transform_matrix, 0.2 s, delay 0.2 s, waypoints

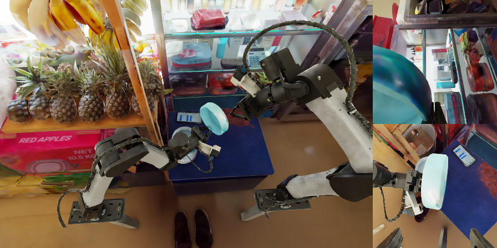R 243 -183 939, 31 47 -83, 69 -71 -14, 75. L 287 -108 740, 60 -80 -4, 0 5 -100, 3. Camera -135 11 1463, 53 -2 -85, -6 -100 -1
right matrix: 0.653 0.691 0.310 0.243 0.527 -0.709 0.469 -0.183 0.544 -0.143 -0.827 0.939; gripper: 0.075
left matrix: -0.800 0.000 0.600 0.287 -0.600 0.046 -0.799 -0.108 -0.028 -0.999 -0.037 0.740; gripper: 0.003

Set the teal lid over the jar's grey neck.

right matrix: 0.638 0.709 0.301 0.241 0.526 -0.687 0.501 -0.168 0.562 -0.162 -0.811 0.944
left matrix: -0.817 0.080 0.571 0.287 -0.576 -0.071 -0.814 -0.116 -0.024 -0.994 0.104 0.773; gripper: 0.000
